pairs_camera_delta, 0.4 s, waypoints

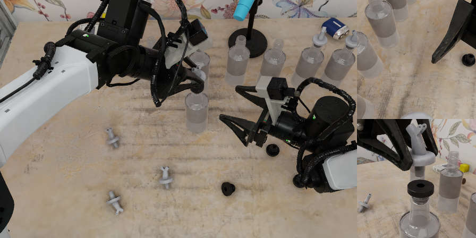R 112 -30 669, -87 -39 29, 49 -76 43, 74. L 34 -85 651, 80 12 59, 24 84 -49, 31. Camera 705, -4 -52 -85

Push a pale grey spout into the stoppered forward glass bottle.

R: grip=+1 | L: position x=+0 y=+2 z=+9 rotation rx=-0.6 ry=-0.7 rz=-0.1 grip=-19
